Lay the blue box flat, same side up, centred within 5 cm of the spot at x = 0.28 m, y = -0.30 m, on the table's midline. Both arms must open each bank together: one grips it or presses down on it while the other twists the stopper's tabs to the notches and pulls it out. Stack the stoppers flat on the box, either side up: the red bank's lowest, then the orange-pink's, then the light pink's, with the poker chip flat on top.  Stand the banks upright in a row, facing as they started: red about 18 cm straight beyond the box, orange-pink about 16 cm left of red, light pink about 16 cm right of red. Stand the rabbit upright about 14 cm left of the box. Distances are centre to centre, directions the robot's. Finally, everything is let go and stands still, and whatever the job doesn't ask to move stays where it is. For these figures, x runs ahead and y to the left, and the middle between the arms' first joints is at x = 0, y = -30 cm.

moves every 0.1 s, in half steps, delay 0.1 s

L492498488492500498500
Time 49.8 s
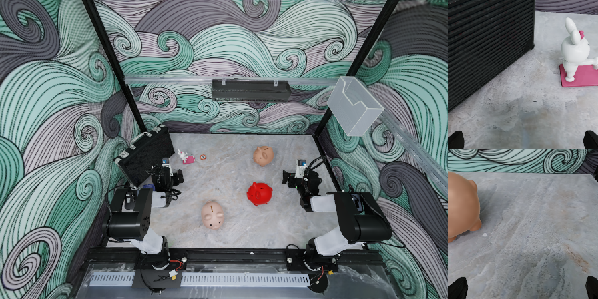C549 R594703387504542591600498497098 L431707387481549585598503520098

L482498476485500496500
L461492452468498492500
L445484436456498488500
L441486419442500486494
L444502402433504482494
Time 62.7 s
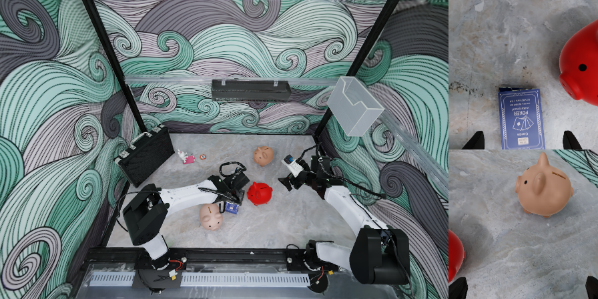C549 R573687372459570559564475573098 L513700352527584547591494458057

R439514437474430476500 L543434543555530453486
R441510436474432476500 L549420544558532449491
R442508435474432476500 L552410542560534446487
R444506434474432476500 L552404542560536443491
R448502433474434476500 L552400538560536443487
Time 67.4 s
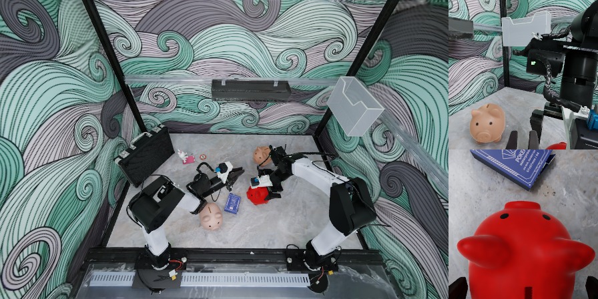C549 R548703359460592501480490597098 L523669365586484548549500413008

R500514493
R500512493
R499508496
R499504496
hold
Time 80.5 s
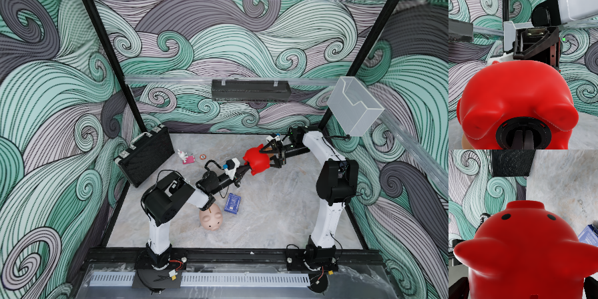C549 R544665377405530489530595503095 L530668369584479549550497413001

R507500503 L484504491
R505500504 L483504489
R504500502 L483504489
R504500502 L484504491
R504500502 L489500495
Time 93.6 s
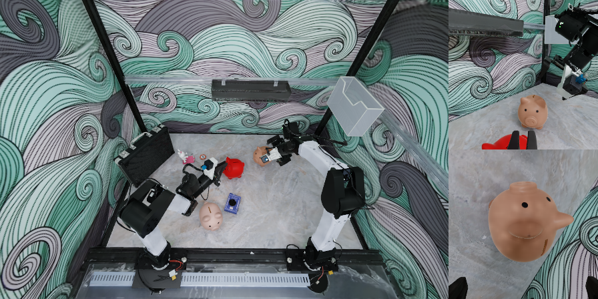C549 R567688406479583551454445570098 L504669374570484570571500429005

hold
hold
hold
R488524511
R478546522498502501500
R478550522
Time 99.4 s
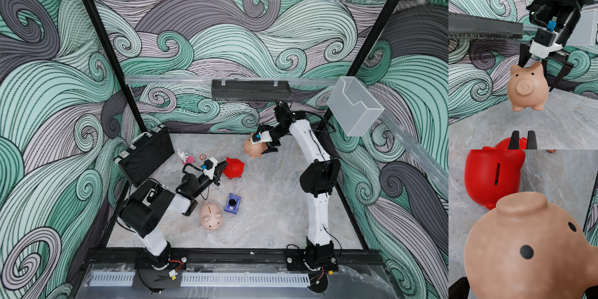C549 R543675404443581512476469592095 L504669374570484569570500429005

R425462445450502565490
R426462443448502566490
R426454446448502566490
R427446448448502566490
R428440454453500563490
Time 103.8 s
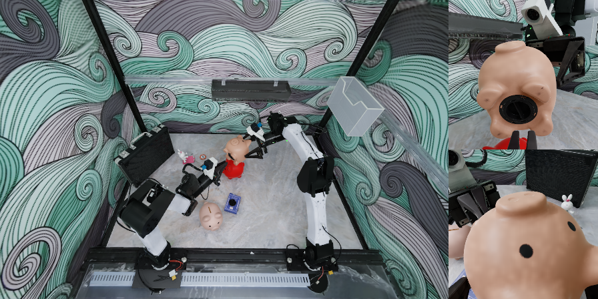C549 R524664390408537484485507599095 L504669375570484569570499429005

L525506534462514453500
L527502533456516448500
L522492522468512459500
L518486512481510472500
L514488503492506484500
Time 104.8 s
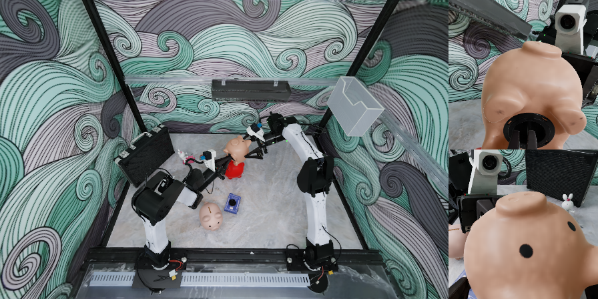C549 R524664390408537484486508599095 L509670382570481569561465429005

R500494500 L507498496
R500494500 L505500497
R500494500
R500494500
R500494500
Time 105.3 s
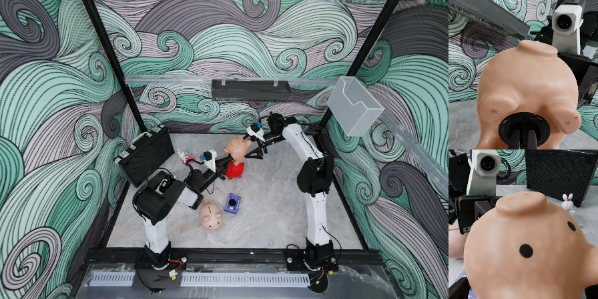C549 R524664390408537484486508599095 L509670382570480568560465428005

R500494500
R500496500
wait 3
L504502502
L506502506499500498500
L507502507
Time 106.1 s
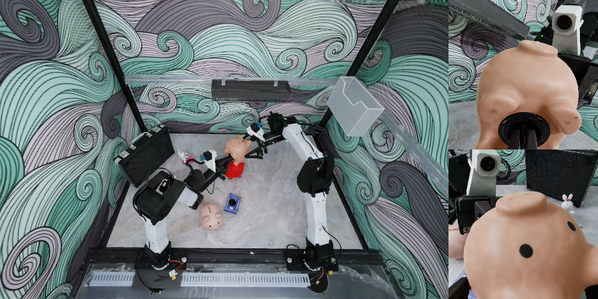C549 R524664390408537484486507599095 L510670382570480568560464428005

L506502506
L503498505
L502498503
hold
hold
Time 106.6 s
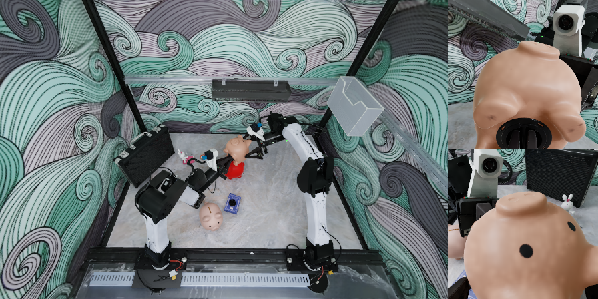C549 R524664390408537484486507599095 L511669383570479568560464428005

L501504502
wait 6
L500502500498500501494
L500504500498500501494
hold
hold
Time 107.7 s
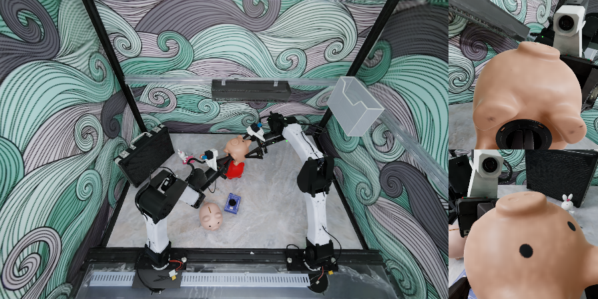C549 R524664390408537484486507599095 L511669383570479569560464428001

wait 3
L500502500532490534499
L500502500565480565499
L500504500591472593499
L502502499606468608499
L501502497613466615499
L501502497617464617499
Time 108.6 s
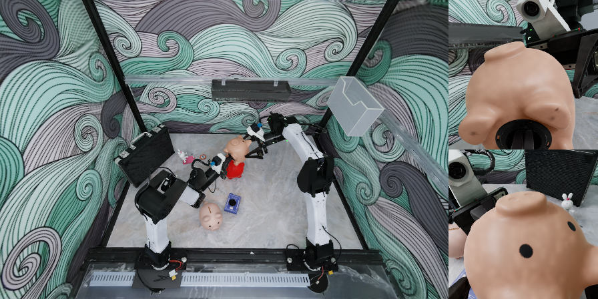C549 R524664390409537484486508599095 L511669383570479569572529436001

L499502498604468606499
L499502498594470594499
L499502498563480566499
L499504498538488542499
L498502497520494523499
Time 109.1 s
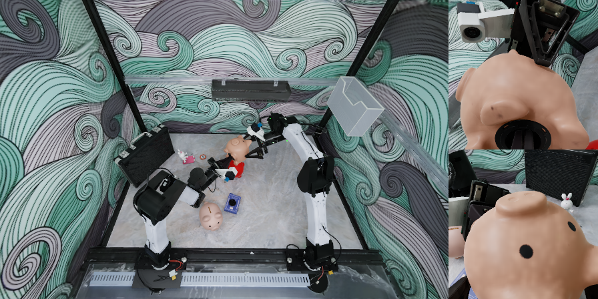C549 R524664391408537484486507599094 L511669383570479568549584476001

L499502496509496513499
L499502496503498508499
L499502496
L499502496
L498502497
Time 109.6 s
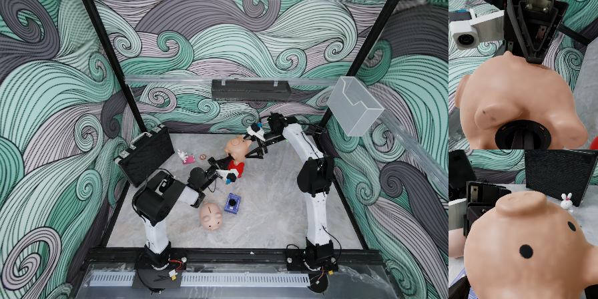C549 R524664391408537484486507599094 L511669383570480569545587480001

L499504496
L499502498
L501502497
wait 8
L499504498
L496504498498500497499
L495504496
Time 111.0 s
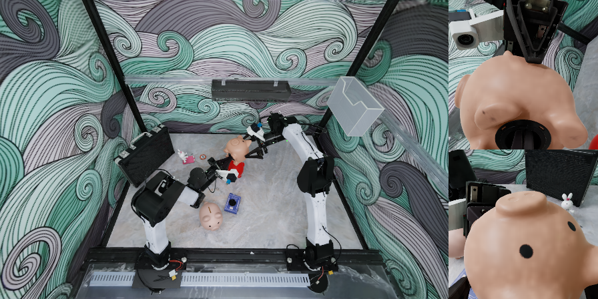C549 R524664390409537484486508599094 L511669383569480569545587480001

L494504494
L490506492
L489506491
L490504492
L489502491
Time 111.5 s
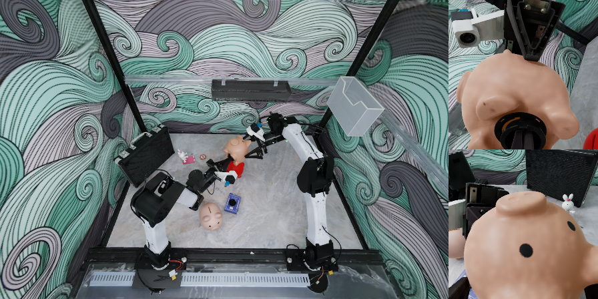C549 R524664390408537483485508599094 L509670381569480569546586480001

L486504490
L489504491
R505502504 L492498496
R505510504 L497482502505502497499
R505514504498500494490 L495478503507500496499
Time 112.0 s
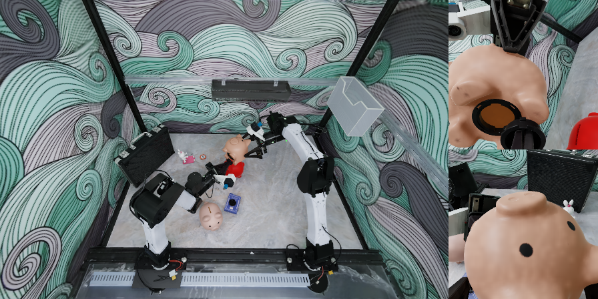C549 R523662389407534483484506599094 L509674379570484569544587476001

R505516504496500493490 L495476503507500496499
R505516504496500493490 L493474504508500494499
R504528502493502493490 L493474504508500494499
R502536503492500491490 L493476504507498496499
R501534504493500493490 L497476502507498496499
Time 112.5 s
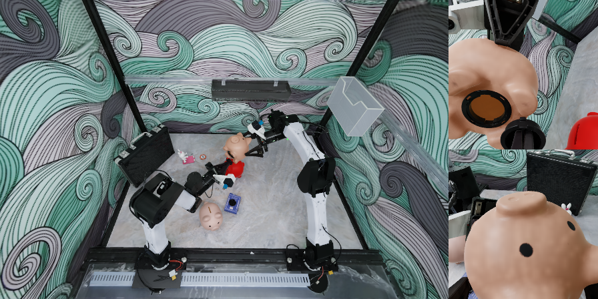C549 R523660389408535484484505599094 L508673379570483569544586476001

R501524504497500495490 L501478502507500496499
R499514503 L499484503505500497499
L501492504
L501500502
hold
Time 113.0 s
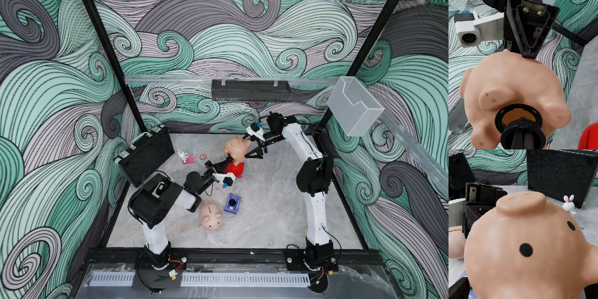C549 R524663390408537483485508599094 L508670379570480568546586479001

L501504502
L501506502
L501506502
L501506502
L501506502
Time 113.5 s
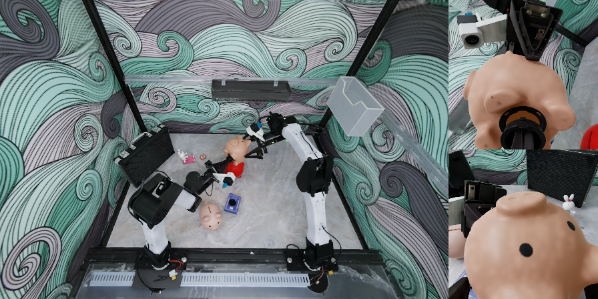C549 R524664390408537483485507599094 L508670379570479568546586479001

R499496498 L501506502
R499496498 L500506500
R499496498 L500506500
R499496498 L500506500
R499496498 L500506500
R499496498 L500508500
R499496498 L500506500
R510494508 L493510493
R520492516502500499490 L484510484
R535498520513500484490 L482520473489500509499
R552514520522502471490 L482524462482500519499
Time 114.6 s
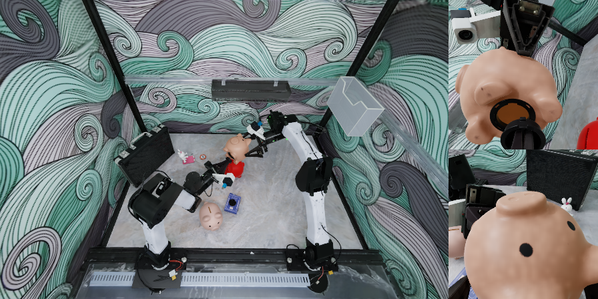C549 R526661392409539485484500599094 L506673378570484569544586475001

R564528517527504458490 L492520460472500531499
R568532515534504451490 L502526460465500541499
R570526515541502446490 L512554463453498548499
R575512515548502446490 L515578466444498557499
R576498517553502446490 L512588468442496561499
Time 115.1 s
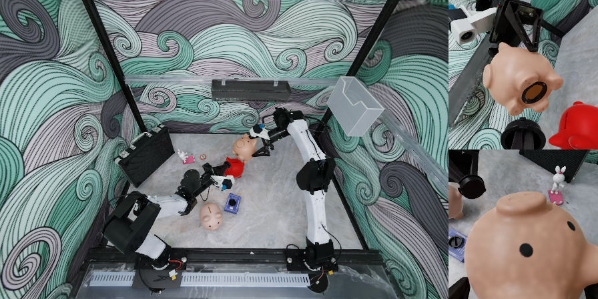C549 R536667395424565496483485597094 L508673371572511569527587458001

R579498522555502446490 L504588466440496562499
R579500529557502445490 L499584460443496562499
R581504535557502445490 L494580456443496562499
R582504539559502444490 L493574450445498561499
R581500542562502444490 L490572449445498561499
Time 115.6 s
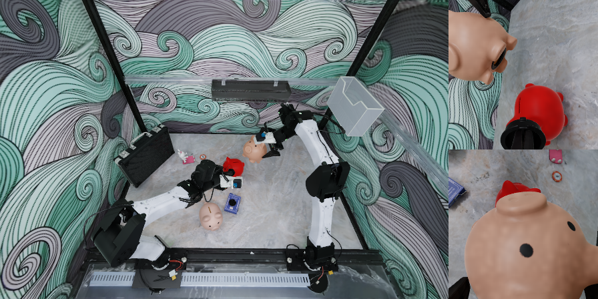C549 R547669395444582514474467591094 L511680367562549561504576435001

R580496545562502444490 L487578448443498562499
R580490548564502445490 L484578443442498561499
R571484549560502450490 L483570442443498559499
R564482549555504453490 L483562439445498558499
R548476547546504464490 L482556437445498558499
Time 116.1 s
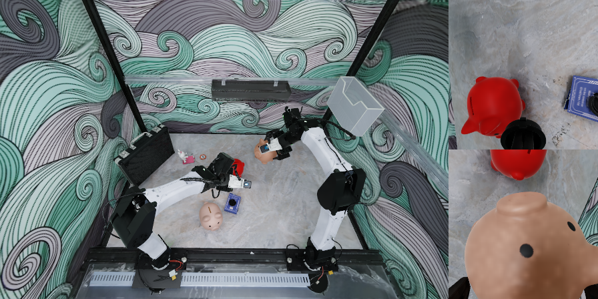C549 R560672398469588537461453579094 L514690362541582540484550415001

R538476542539504472490 L481554436445498558499
R522474533529502483490 L476552435445498558499
R515474526521502488490 L474548433445498558499
R507472522517502493490 L473544434449498553499
R507472517516504494490 L469538436454500550499
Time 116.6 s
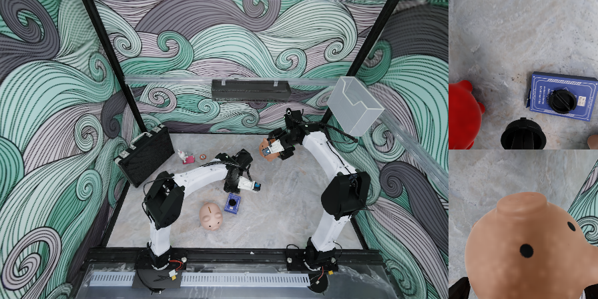C549 R564672401478586546456449574094 L517700356512599512475514404001

R506474516514504496490 L468532445467500537499
R506474516514504496490 L469526453478500524499
R503476512512502497490 L473516463484502516499
R501482509509502499490 L480508470488502511499
R501488504 L481508472489504509499
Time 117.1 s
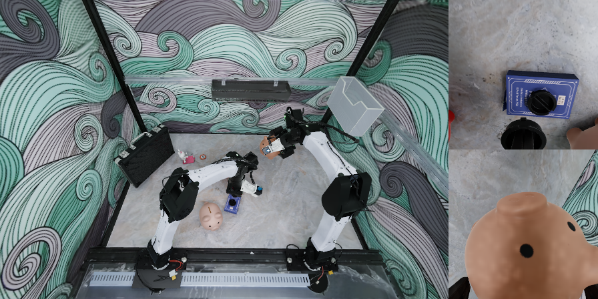C549 R565670402480584551456446572094 L516703353503600504475505403001

R499496503 L483508471489504509499
L483508471489504509499
L483508471489504509499
L485508474491502508499
L489504481494502506499
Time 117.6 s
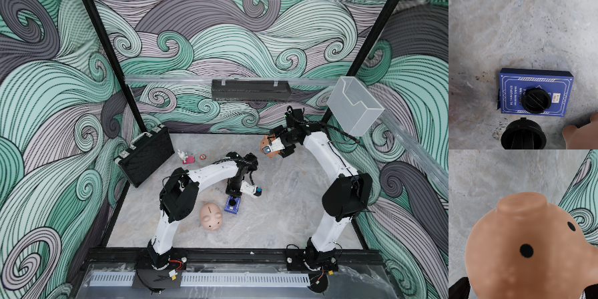C549 R565669403480583552456445571094 L514704351500600501474501403001

L495502489
hold
hold
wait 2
L500514500
L500526500
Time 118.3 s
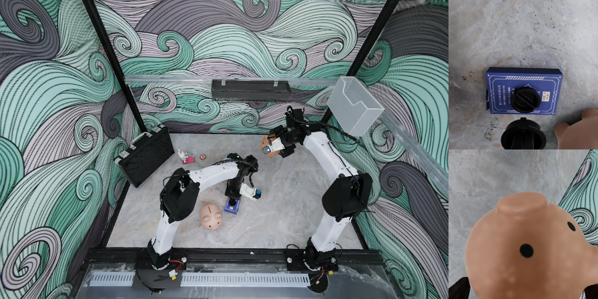C549 R565669403480583552456445571094 L513705349498600499474499403001

L503532501
L509528506
L513524508506500494499
L514522510504500495499
L514520510504500495499
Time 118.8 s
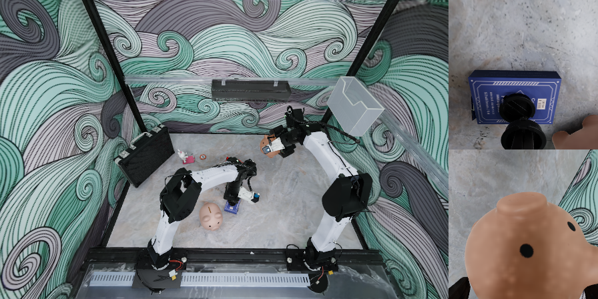C549 R565669403480583552456445571094 L511710348497600498474497404001

L514516510504500495499
L510520508
L509524506
L509522506
L509518506
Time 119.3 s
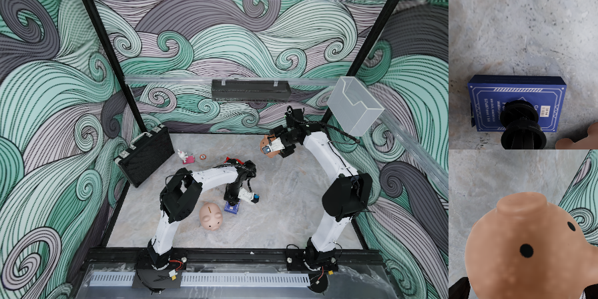C549 R565669403480583552456445571094 L512713348498600499474498404001

L510512508
L510508508
L509508506
L506506506
L505504504
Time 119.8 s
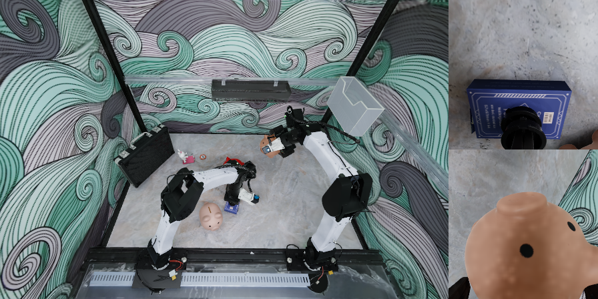C549 R565669403480583552456445571094 L513714349498600499474499404001

hold
hold
hold
hold
L500500500500500500514
L500500500500500500507
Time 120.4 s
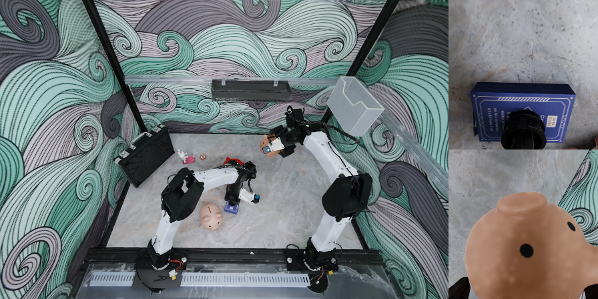C549 R565669403480583552456445571094 L513714349499600500474500404003

hold
hold
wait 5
L500488500
L500474500
L499444498
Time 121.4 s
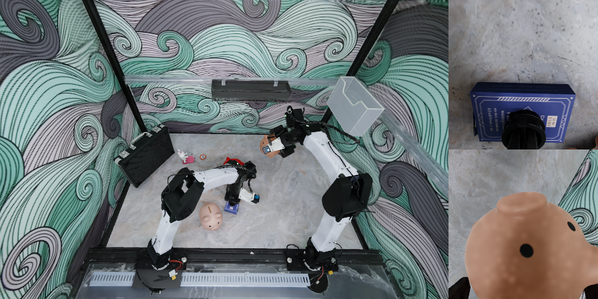C549 R565669403480583552456445571094 L513713349499600500474499404005

L499412498
R484496498 L475382481505508497512
R469492497 L447362456509518496512
R428480493 L413352431516530494524
R400476490 L394354417521540496518
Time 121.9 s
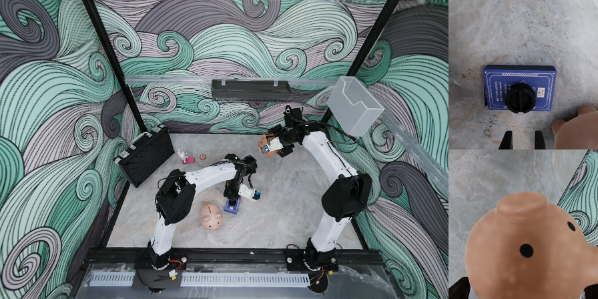C549 R556665402477582552455444569094 L508693344504600505467505406029

R377482488 L387392417527550497532
R371490483497508495490 L387426421531556496523
R375502485496512493490 L401462434534562497529
R377510486496514493490 L416478450537564494518
R387514489496516493490 L439486466539566491521
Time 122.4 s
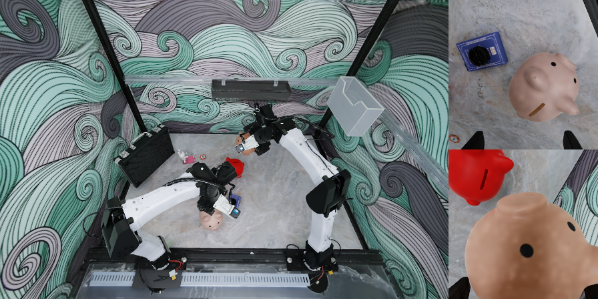C549 R527661399474581552452442566094 L489682328511598517441520422073

R397518490496516493490 L455488480540566488512
R410522491498516494490 L468492485542566487514
R420526491501514494490 L475494488543568486508
R417550491501512494490 L483508492540560488509
R406568493505512497490 L489516498535554488506
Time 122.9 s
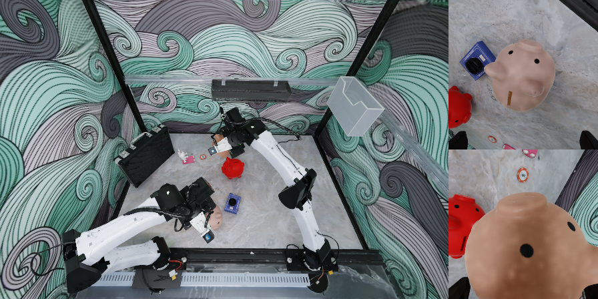C549 R499664395473581553454441567094 L479684321528591530418539459095

R408602496503512493490 L501520504525538491500
R412620501501512494490 L510518508519526492500
R424628512501512494490 L513504513514514493500
R434632520504512495490 L513494513512508492500
R450618522504512495490 L511486512511504491500
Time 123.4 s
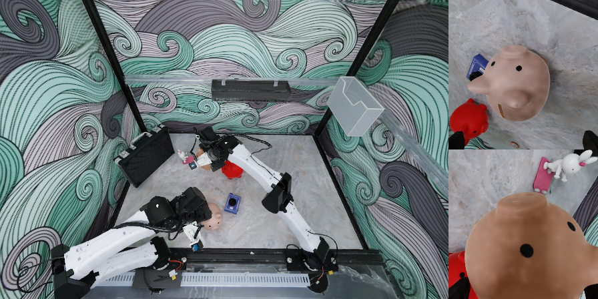C549 R482685390476584549452446569094 L478688320533589531414542472097

R460600522505512497490 L508486509509502492500
R477576523506510498490 L506488508507502493500
R488552522509510499490 L504490507506502494500
R499532520509508499490 L503492505504500495500
R502518521510508501490 L502496503
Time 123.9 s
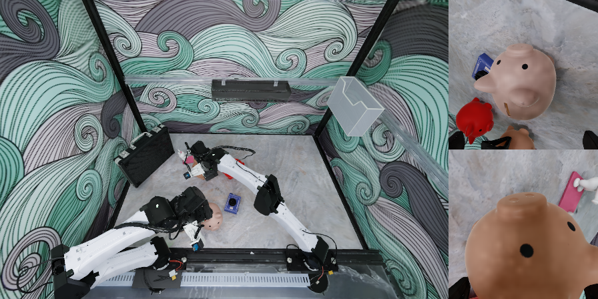C549 R477703391480586548453449572094 L479687321536588533414544474097

R502510518510506501490
R504506517510506501490
R509502511506504498490
R513502506505504497490
R515500504504504495490
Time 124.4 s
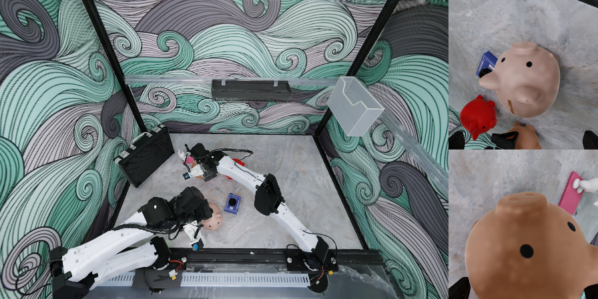C549 R475704393478583551455445570094 L480687321537587534415546475097

R517500503503504493490
R517500503503504493490
R517500503503504493490
R517500503503504493490
R516500502501504494490
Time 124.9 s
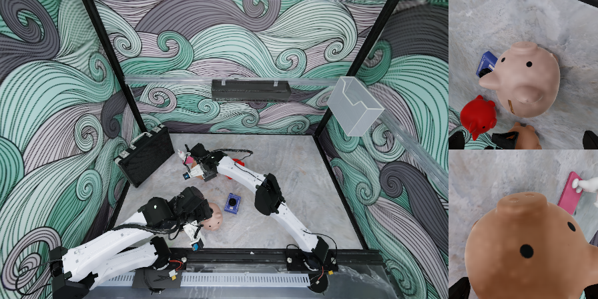C549 R476704393478583551455445570094 L480687321537587534415546475097

R514500503
R510500501
R506502498
R505502497
R503502498
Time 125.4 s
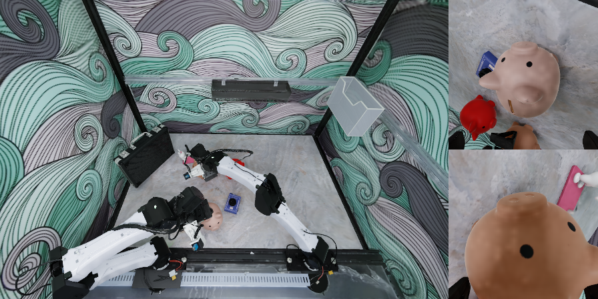C549 R477704393480583553455445570094 L480687321537587534415546475097

hold
hold
hold
R499500498500498500514 L501500497503494501500
R499500498500498500506 L503502493506488501500
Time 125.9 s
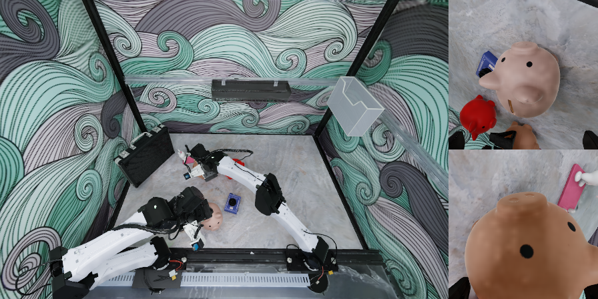C549 R477704393481583553455445570094 L479687321537587534415546474097

R499500498500498500505 L506504484511472502500
R496498501 L508506480516458502500
R498488494 L504504485517450501500
R501478487 L495506496518444502500
R507454471 L489502505516450502500
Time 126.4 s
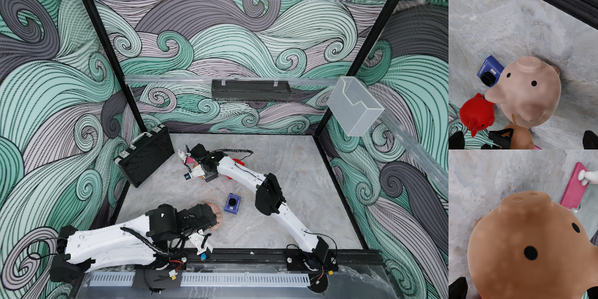C549 R479704392483584552454447571098 L484689314529585544420546463097

R510430462 L487496509514460500500
R512406449501500509500 L488490511511472498500
R511390445503502515500 L489486509509482496500
R517410453498504533490 L493486507509490499500
R518434466493508548490 L496488505507496500500
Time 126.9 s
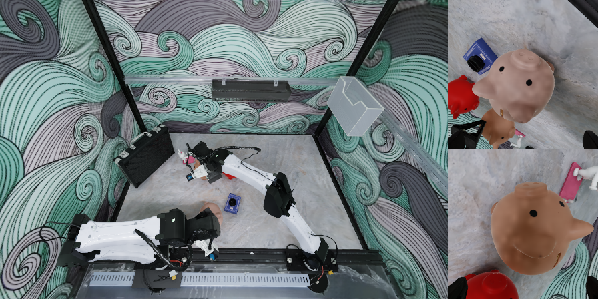C549 R484690382481584551454447571094 L482690315522583551426548453097

R514458478489508563485 L496488505
R502458496491512576491 L496490505
R497454507492512585486 L498490504
R490444507492512589490 L501490502
R483434504493510594485 L503492501
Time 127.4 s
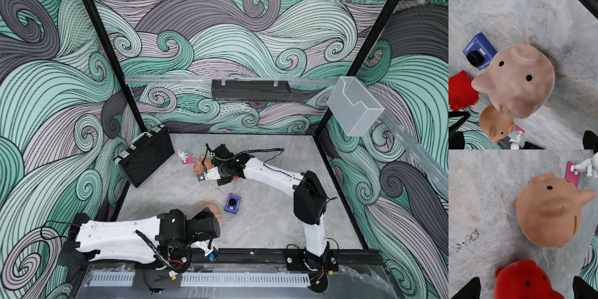C549 R495690374460581543478446581071 L482689316521582553426548454097

R481428503493508594490
R484426501493508594486
R487422502495508593491
R490420499495508593486
R493416497495506593490
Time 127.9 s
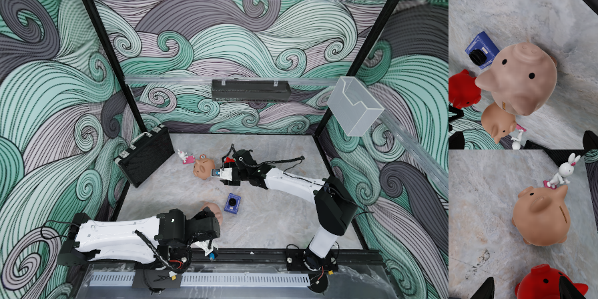C549 R500688370433561542510452587048 L482689316521582553426549454097

R498412497496506594485
R502408496497506593490
R505404497497506593486
R509398496499506592490
R516396494499506592485
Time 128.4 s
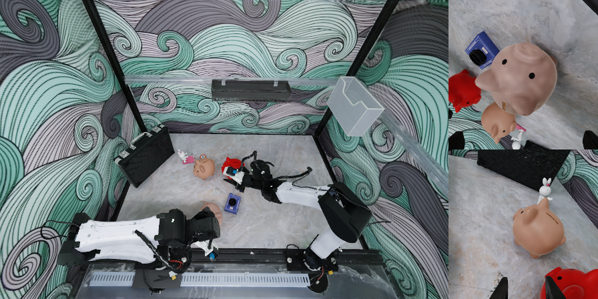C549 R505685367416532544536472589025 L482689316521582553426549454097

R521396491499508592490
R521402491502506585490
R522414493502506578494
R519428497503504563500
R516434499504504550500
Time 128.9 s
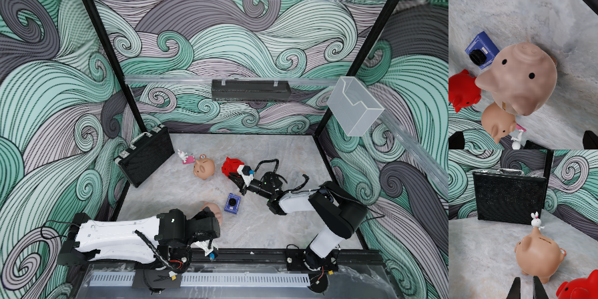C549 R509677364412500548548496588008 L482689316521582553426549454097

R512442504507504536500
R509456506508504523500
R507474507506504516500
R507484507505504511500
R506488508504504509500
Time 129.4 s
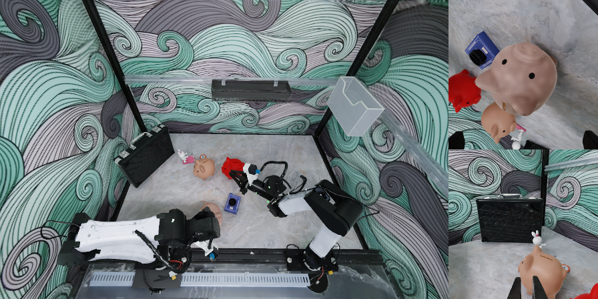C549 R509671364413488548549501587008 L482689316521582553426549454097

R504490507504504507500
R503490505505502504500
R504490502505502504500
R502494503
hold
